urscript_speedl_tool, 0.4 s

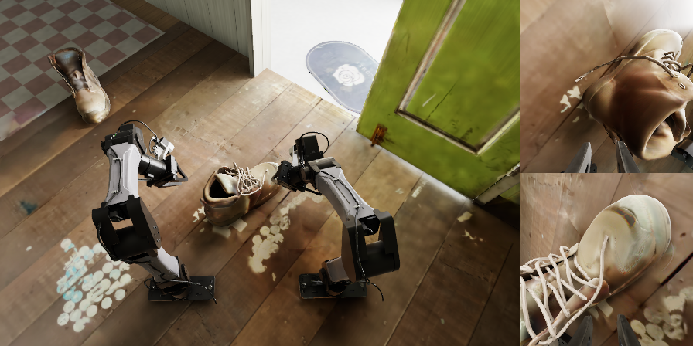R 36 863 478, -55 78 30, 79 60 -13, 25. L -264 820 460, 51 85 13, 85 -52 11, 25. Camera 1008, -2 86 51, 100 3 0

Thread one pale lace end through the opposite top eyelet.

speedl(in_tool([0.000, 0.013, 0.046, 0.05, 0.01, 0.04]), a=5) # right
rq_move(197) # right
speedl(in_tool([-0.002, -0.008, 0.030, -0.10, -0.07, -0.04]), a=5) # left
rq_move(194) # left
